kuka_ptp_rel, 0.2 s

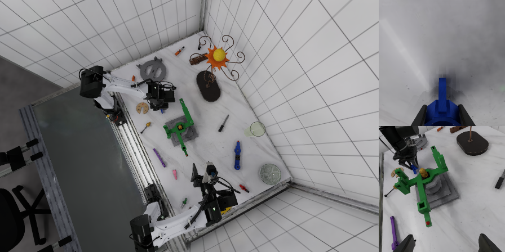R joints -11 91 77 -68 -59 -66, 321 -221 209, 21 84 -51, 89 -38 -25, 70. L joints -24 99 61 -52 0 -90, 268 185 29, -1 0 -100, 91 -41 -1, 33. Camera 297 -149 976, 8 16 -98, 89 -45 0

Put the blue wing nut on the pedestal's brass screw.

R: PTP_REL {A1 0.64, A2 -0.77, A3 -0.31, A4 0.34, A5 -0.31, A6 4.35}
R: GRIP(32.8)
L: PTP_REL {A1 -0.08, A2 -1.53, A3 1.66, A4 -3.15, A5 0.12, A6 -0.08}
L: GRIP(0.0)
